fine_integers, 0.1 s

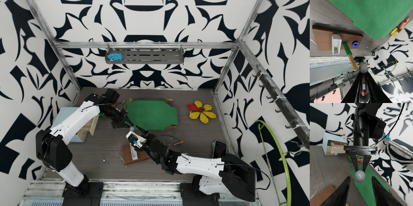R 224 34 259, 73 67 -8, 62 -62 49, 47. L 276 62 221, -13 -66 -74, 63 -63 46, 17. Camera -114 -63 914, 62 0 -78, 1 -100 1
22379,3404,25949,-17828,-12901,-20173,4720,27590,6204,22081,23307,7651,-4638,1732

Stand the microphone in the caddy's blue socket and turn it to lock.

23575,4597,25315,-17881,-13245,-19952,4615,27590,6205,22081,23307,7651,-4638,0
